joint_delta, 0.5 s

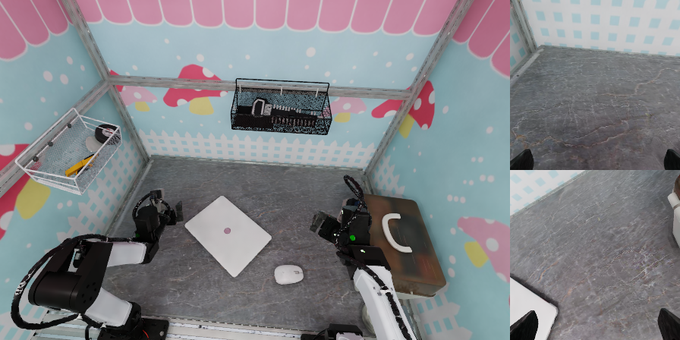R joints 1 60 47 -30 -4 25, 318 -283 194, 73 8 -68, -23 -91 -35, 99. L joints -2 90 24 45 -8 -5, 402 313 107, 93 10 -35, 12 -99 3, 100. Camera -74 -62 874, 67 4 -74, 8 -100 1

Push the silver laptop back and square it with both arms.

R567485484479582550456 L521463505364614607455
